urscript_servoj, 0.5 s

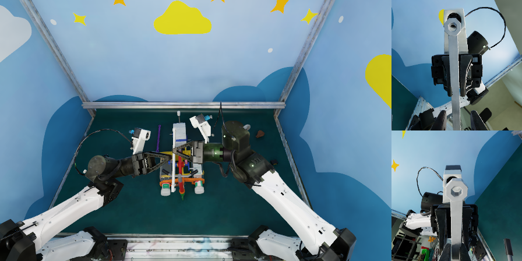R joints 36 66 68 -13 -47 46, 217 -8 377, 13 98 -15, 55 -20 -81, 8. L joints -32 66 36 56 51 -77, 201 25 362, 7 -96 26, -57 18 80, 25. Camera -99 -61 871, 63 -1 -78, -1 -100 0
servoj([0.6296, 1.1568, 1.1814, -0.2239, -0.8201, 0.7962]) # right
rq_move(232) # right
servoj([-0.5586, 1.1516, 0.6317, 0.9791, 0.8988, -1.3414]) # left
rq_move(183) # left

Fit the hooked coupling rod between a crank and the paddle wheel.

servoj([0.6283, 1.1518, 1.1814, -0.2239, -0.8220, 0.7962]) # right
rq_move(255) # right
servoj([-0.5505, 1.1339, 0.6133, 0.9825, 0.9140, -1.3512]) # left
rq_move(186) # left
